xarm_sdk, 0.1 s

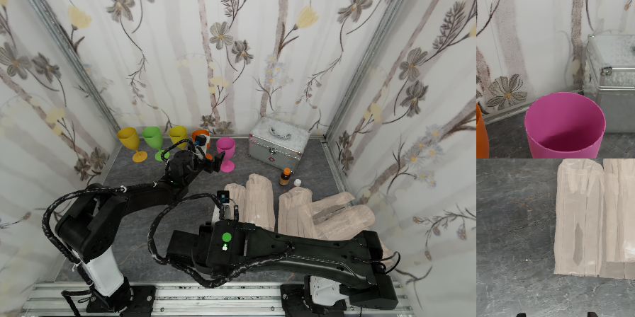R 146 -19 245, 64 7 -77, 2 -100 -7, 36. L 475 33 201, 86 -49 -16, -49 -87 0, 93. Camera -55 -62 797, 63 -1 -78, -1 -100 0
right.set_servo_cartesian([146.0, -18.9, 245.0, -174.5, -39.4, -2.6])
right.set_gripper_position(324)
left.set_servo_cartesian([475.5, 33.0, 201.3, -179.6, -80.6, -29.9])
left.set_gripper_position(843)

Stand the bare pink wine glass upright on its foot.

right.set_servo_cartesian([146.0, -18.9, 244.8, -174.5, -39.4, -2.6])
right.set_gripper_position(325)
left.set_servo_cartesian([469.4, 36.4, 205.7, -178.9, -79.2, -30.6])
left.set_gripper_position(850)
